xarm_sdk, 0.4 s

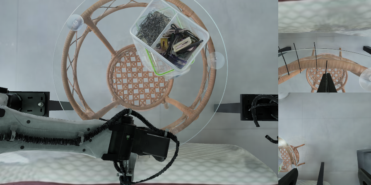R 271 -442 317, 48 0 -88, 1 -100 0, 94. L -107 34 25, -22 -5 -97, 3 100 -6, 1. Camera -9 4 704, 7 2 -100, 1 -100 -2
right.set_servo_cartesian([271.3, -441.9, 317.4, 179.9, -28.8, 0.6])
right.set_gripper_position(849)
left.set_servo_cartesian([-106.8, 34.4, 24.9, -176.7, -12.8, 177.7])
left.set_gripper_position(9)

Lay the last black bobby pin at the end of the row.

right.set_servo_cartesian([271.1, -441.8, 317.6, 179.9, -28.8, 0.6])
right.set_gripper_position(850)
left.set_servo_cartesian([-122.5, 38.7, 28.6, -177.8, -16.4, 176.0])
left.set_gripper_position(0)
